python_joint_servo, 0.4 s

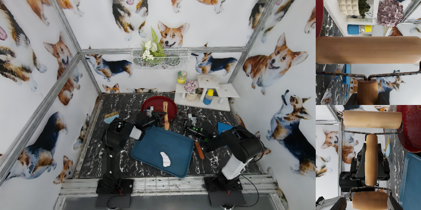R joints 21 98 23 75 -37 89, 319 -64 156, 51 86 -1, -2 0 -100, 50. L joints -24 114 47 69 35 -90, 396 5 145, 49 -87 -3, 4 -2 100, 23. Camera -129 52 875, 64 0 -77, -2 -100 -2
right.servo_j([0.364, 1.716, 0.400, 1.308, -0.638, 1.559])
right.gripper.move(0.050)
left.servo_j([-0.425, 1.996, 0.814, 1.200, 0.608, -1.576])
left.gripper.move(0.023)

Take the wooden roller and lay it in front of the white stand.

right.gripper.move(0.049)
left.servo_j([-0.426, 1.981, 0.815, 1.192, 0.605, -1.570])
left.gripper.move(0.000)
